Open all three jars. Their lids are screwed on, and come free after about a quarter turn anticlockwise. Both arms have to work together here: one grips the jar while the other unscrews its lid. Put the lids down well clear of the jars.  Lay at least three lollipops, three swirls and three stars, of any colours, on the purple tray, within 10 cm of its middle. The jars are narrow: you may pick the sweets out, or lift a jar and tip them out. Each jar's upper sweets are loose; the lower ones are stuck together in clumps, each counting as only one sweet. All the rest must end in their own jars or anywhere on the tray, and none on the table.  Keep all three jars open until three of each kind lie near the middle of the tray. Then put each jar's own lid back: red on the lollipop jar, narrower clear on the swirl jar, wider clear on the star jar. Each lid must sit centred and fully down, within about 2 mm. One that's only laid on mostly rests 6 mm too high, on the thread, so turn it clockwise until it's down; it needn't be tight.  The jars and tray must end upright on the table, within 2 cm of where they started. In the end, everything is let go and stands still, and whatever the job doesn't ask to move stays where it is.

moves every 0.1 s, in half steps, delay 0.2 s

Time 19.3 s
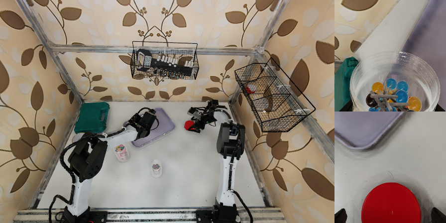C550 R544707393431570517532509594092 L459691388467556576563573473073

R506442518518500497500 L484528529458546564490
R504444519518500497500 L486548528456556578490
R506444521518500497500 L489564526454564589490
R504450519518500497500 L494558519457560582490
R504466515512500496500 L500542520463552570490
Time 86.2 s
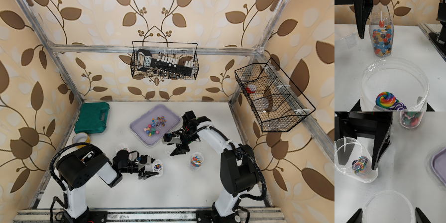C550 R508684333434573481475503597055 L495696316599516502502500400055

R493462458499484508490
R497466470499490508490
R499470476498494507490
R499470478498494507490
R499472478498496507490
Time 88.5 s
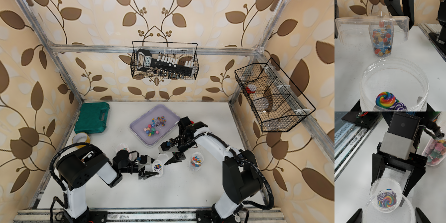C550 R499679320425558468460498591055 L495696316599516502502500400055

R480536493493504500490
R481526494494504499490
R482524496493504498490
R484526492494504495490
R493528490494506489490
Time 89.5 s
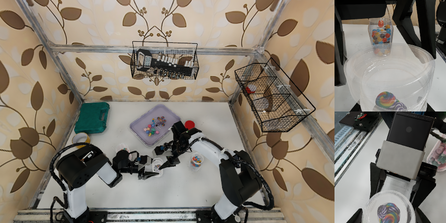C550 R493683317425558468461500592055 L495696316599516502502500400055

R506530501508502471490
R507528502508502471490
R499522516508514477490
R492512529506526485490
R493510530504540489490
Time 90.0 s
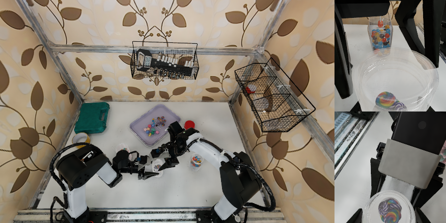C550 R493684316433568470460501592055 L495696316599516502502500400055

R496512528505550494490
R499514526508556497490
R502516526506562498490
R504516522502562496490
R507518520499562496490
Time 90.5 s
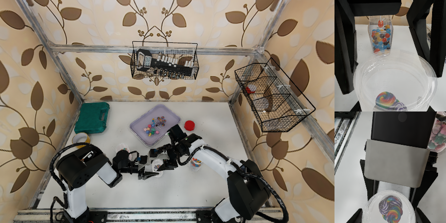C550 R493685316431571487483502599055 L495696316599516502502499400055

R507518510499548496490
R508520501499534496490
R502514503502522499490
R498508507501514502490
R499508508501510502534
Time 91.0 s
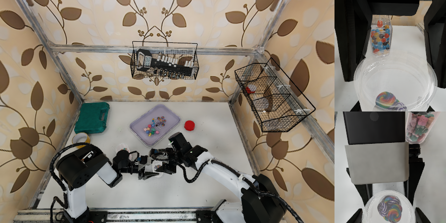C550 R493685316430571503505501600055 L495696316599516501501499400055

R499508508501508502534
R499508508504506502524
R500508510504506502500
R500508510504506502500
R498506511504506502500
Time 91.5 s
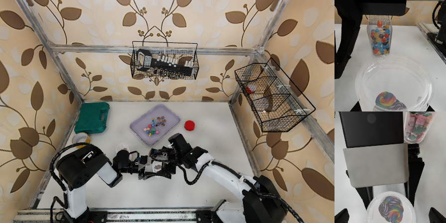C550 R493685315430571504508502600087 L495696316599516501501499400055

R500504510504506502500
R498500511506504501500
R500500510
R500500507
hold
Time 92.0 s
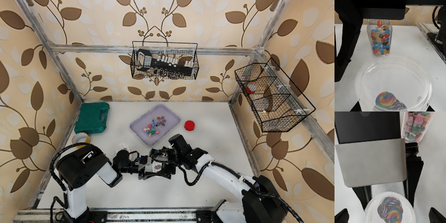C550 R493686316429570506509501600087 L495696316599516501501499400055

hold
hold
hold
hold
R508492491495500496500 L500500500500500500532
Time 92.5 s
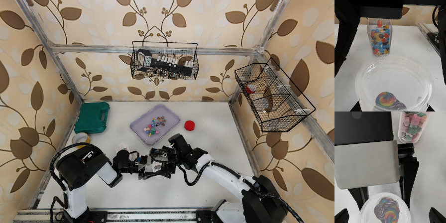C550 R493686317429570508510499599087 L495696316599516501501499400055

R517482482491498494500 L500500500500500500532
R518458487494500495500 L482506486496508505522
R513432498 L464508472495516506500
R527432547501516502500 L427496469490512510500
R547450587501530504500 L399474475487508510500
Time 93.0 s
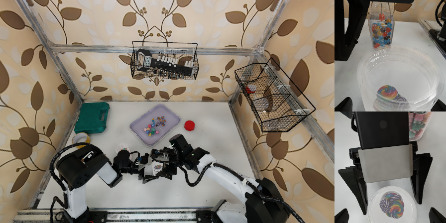C550 R494683315431572506510502599087 L494700315598521501503495400085

R577488620497546500500 L436426488482510503500
R584510632494550499500 L487394492478516497500
R584526639494550499500 L553390498473526498500
R583532648497550500500 L592394506474532499500
R583532652503548500500 L620420523475532504507
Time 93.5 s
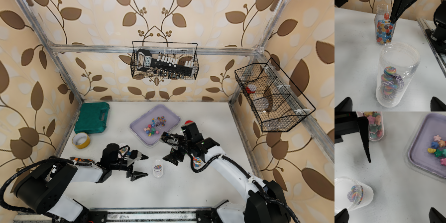C550 R506678333434571523534501594087 L483689317597526500504486401085

R583528658507548500500 L627446537476528505507
R585530658508548501505 L630474548482524506508
R590530658511548502505 L630482550490522503505
R593532655511548502500 L629492543514528489500
R595534654512548503500 L629500539535536477500
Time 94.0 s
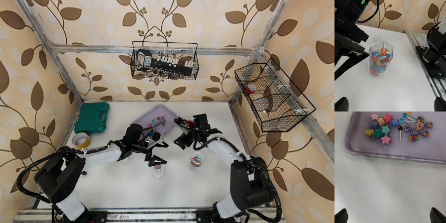C550 R524688360446574541563503578091 L508676327594527481488476404095

R587532640512544503500 L591540515541536475500
R580532625511538504500 L555568497540538473500
R561522592510528503500 L518558481529530478500
R545514571507518502500 L508532484524524479500
R526504545506510501500 L507490490522518479500
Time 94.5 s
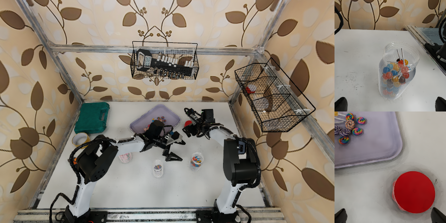C550 R541698384459572556582502558092 L527689333591527469472486405096

R515500534506506501500 L508472491519514478500
R512500523504504499500 L507472492514512482500
R510502520 L507474492511512484500
R510502517 L506478491509512486500
R510502517 L506478491508510487500
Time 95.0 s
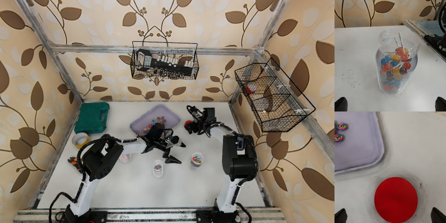C550 R544699389462571559584501554092 L527693332591526467468492406096

R509502516 L506480495507508490500
R508502511 L505486496506506491500
R505500506 L504490499504504495500
L503496500
hold
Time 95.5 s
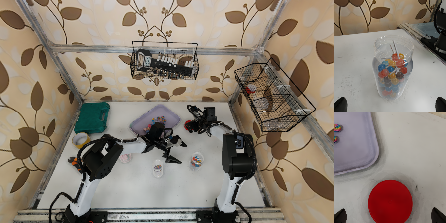C550 R545700391463571560585500553092 L528690331591522464463497407096

hold
L500504500
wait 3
R494510509501500502500 L512508493497504500500
R491518522503502500500 L522512486497510500500
R488530524 L544520475494518499500
R487538522506500501500 L556524468493522498500
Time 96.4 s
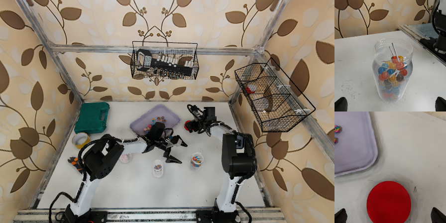C550 R545701392463570561585500552092 L530691331590521462461499408097

R490540510503498500500 L563524463493526498500
R490542500500498500500 L561524462493526498500
R488528494 L547516470493520498500
R488518491 L533508478496514498500
R489514488 L513504488496508501500
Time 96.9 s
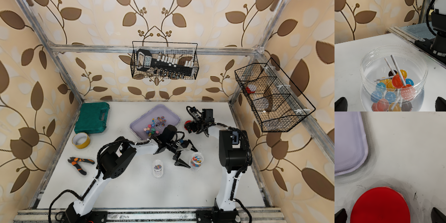C550 R545708396463570562586500551092 L544695325584517448447500415097

R489514486 L502500496
R489514486 L497502500
R492514486 L494504499
R496508491 L496502501
R499504496 L496502501
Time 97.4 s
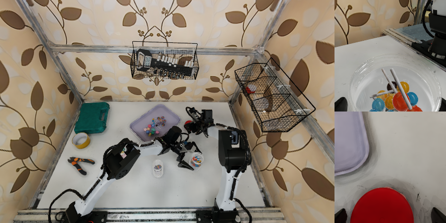C550 R544709395463570561586500552092 L546695324582516445445500417097

L496502501
hold
hold
hold
R499500498500500500460 L500500500500500500460
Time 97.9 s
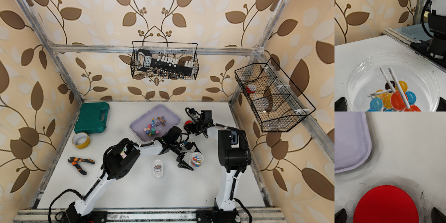C550 R544710394463570561586501552092 L545695323582517445444498417097

R500500500500500500460 L500500500500500500460
R500500500500500500477 L500500500500500500477
R500498500500500500485 L501500502500500500483
R500498500500500500485 L500500500500500500483
R500498500500500500485 L500500500500500500483
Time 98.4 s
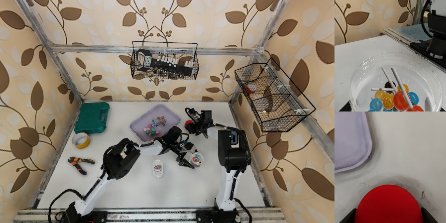C550 R544710394463570561586501552067 L545695323582517445444498417073

R496494481492492499490 L504480505502496499490
R494490462484484495490 L507458510502494496490
R494456422482460489490 L491442514507482492490
R497424382479438486490 L473424520509470488490
R502398352483422488490 L445430516508460491490
R509380344488418491490 L431436524508456491490
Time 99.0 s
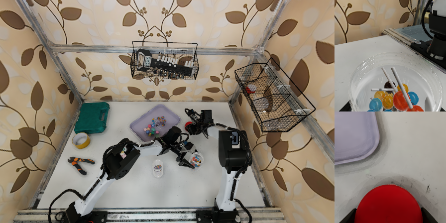C550 R543709389461575553581500559067 L544695323583517446446496416073

R511378340493416498490 L439442528508462491490
R507382335496416501490 L450446527508470491490
R505388329496418508490 L475446524510478490490
R504386325498422514490 L490446517512486489490
R500386326501428522490 L499446518512490489490
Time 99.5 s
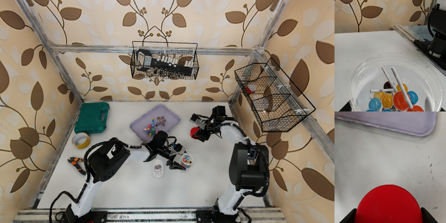C550 R548689364449581530548498588067 L532695322590519462463491408073

R493386326502432526490 L499446516512492489490
R477406342500442530490 L498448514512492489490
R467422362498450531490 L498448514512494489490
R462446396495462526490 L500452513512494489490
R464462422492474523490 L500466510508496491490
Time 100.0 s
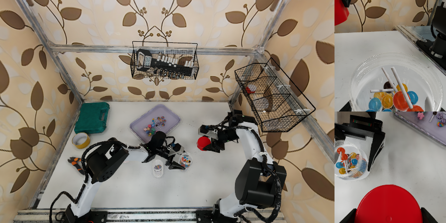C550 R551672337436576508509497600067 L531693323592519465466493406073

R471472444492484519490 L499486506
R478474457490492517490 L498504501
R482474466491496514490 L499510498
R482474469492498513490 L499508498
R483476470492498513490 L500508500
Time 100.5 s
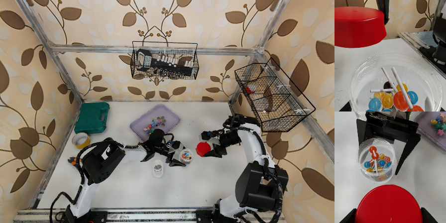C550 R549670331432574501498497600067 L531687324593516467467499406073

R484476472492500513490 L500506500
R486478475493500510490 L500506500
R489484478493500508490 L500506500
R494492485494500505490 L500506500
R497498492 L500506500
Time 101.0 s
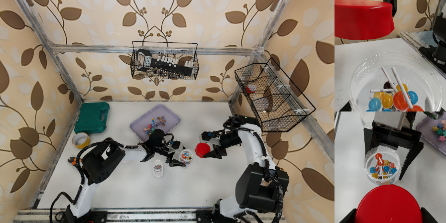C550 R547668328429570499498499600067 L531688324593516468467499406073

L500506500
L500506500
L500506500
L500506500
L500506500
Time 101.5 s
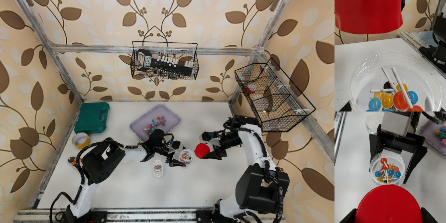C550 R546667327428569498497500600067 L531688324593516468467499406073

L500504500
L500504500
L502504499
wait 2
R483500508503502510490
R465498513507504522490
R450502513505504531490
R440502513508502534490
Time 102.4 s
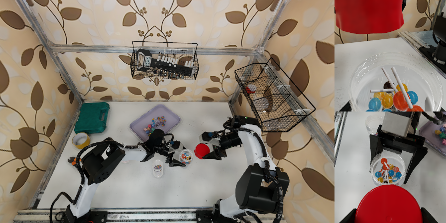C550 R545667327427568498498501600067 L531688324593516468467498405073

R447510512506502525490
R455516513508502517490
R464518512507504510490
R469520508506504505490
R476514508506504501490 L500494500
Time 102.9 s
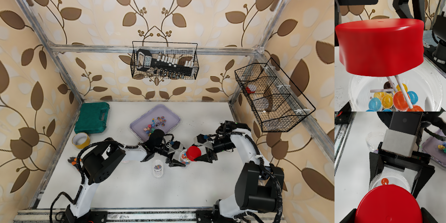C550 R536672326417556496497503600067 L531689324593517467467498406073

R480508510 L500490500
R483506510 L501488502
R482506509 L501488502
R489510506503502490490 L501488502
R495514504501502484490 L501488502
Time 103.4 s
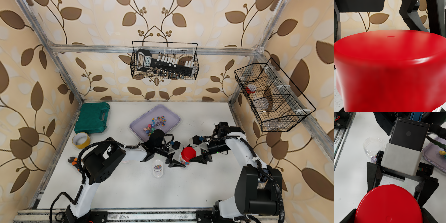C550 R530674326416554497498502600067 L531690324593517467467496406073

R501514504502502479490 L501488502
R502516503501500474490 L502490499
R504520502501500472490 L502490499
R505522504500500470490 L503490500
R507520502500502470490 L503488500
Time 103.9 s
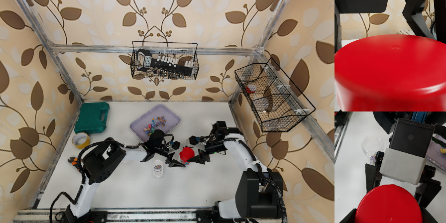C550 R529675326419558498499502600067 L531690324593517467467496406073

R507518502498502471490 L503488500
R505510514499514476490 L501488502
R504506525501526482490 L501490502
R505504524502540486490 L501492502
R507508522503548490490 L500494500
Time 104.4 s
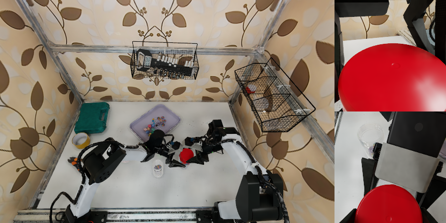C550 R529677326427568499502504600067 L531689324593517467467497406073

R510510520501554492490 L500496500
R512512519497558492490
R512510516497558492490
R512508513496558495490
R508506507496546495490
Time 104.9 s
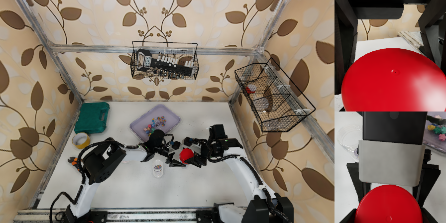C550 R529678326432570519529502596067 L531689324593516467467498406073

R504508499498532497490
R502502506500520497490 L498500504
R500498510503512500490 L499500506
R500498510503508500532 L499500506
R500498507503506500532 L499500506
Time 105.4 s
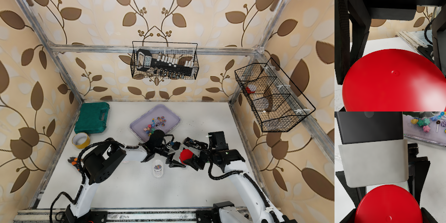C550 R529678325436570530544501590067 L531689323593516466466498406073

R499498508504504499522 L498500504
R500492513507504500500 L497506500
R501490514509504498500 L498512497
R501490514509504498500 L499514496
R501490514509502498500 L499514496
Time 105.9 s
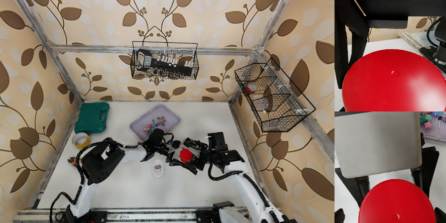C550 R529679324436571529546504589097 L531687325593516468468500405073

R501490514509502498500 L499512496
R501494512507502500500 L499512496
R500494510 L499512496
R499496506 L499512496
L499512496
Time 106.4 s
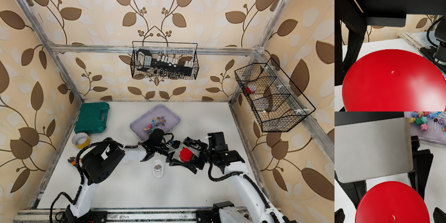C550 R529679326437570532547501588097 L531687325593516468468500405073

L499512496
L499512496
L499512496
L499510496
L499510496
L499510496
L499510496
L499508498
L499508498
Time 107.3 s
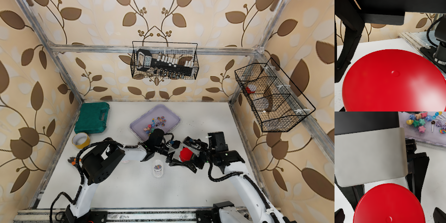C550 R529678326437570533547500588097 L531687325593516468468499405073

L499504498
hold
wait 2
R504490489494498499500
R507480480490498497500
R510458483493496498500
